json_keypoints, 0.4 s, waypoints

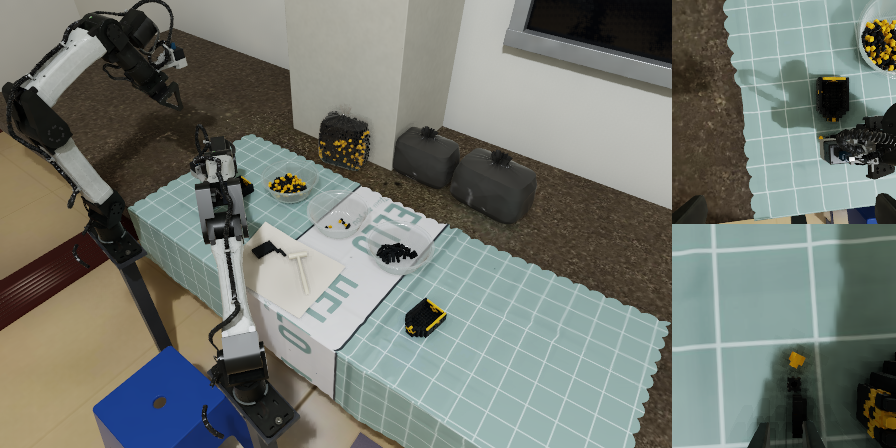R 273 234 22, -3 50 -87, 100 5 0, 18. L 274 356 310, 46 -1 -89, 2 -100 2, 94. Camera -197 -759 921, 51 52 -69, 71 -70 0
{"right": {"points": [276.7, 174.1, 126.3, 254.0, 232.7, 22.3, 291.9, 234.8, 22.1]}, "left": {"points": [219.6, 357.4, 416.7, 275.2, 299.0, 311.2, 273.5, 412.9, 308.7]}}

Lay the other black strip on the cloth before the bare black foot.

{"right": {"points": [305.7, 34.4, 203.5, 303.4, 88.2, 94.6, 340.3, 77.9, 95.4]}, "left": {"points": [219.5, 357.4, 416.8, 275.2, 298.9, 311.3, 273.5, 412.9, 308.8]}}
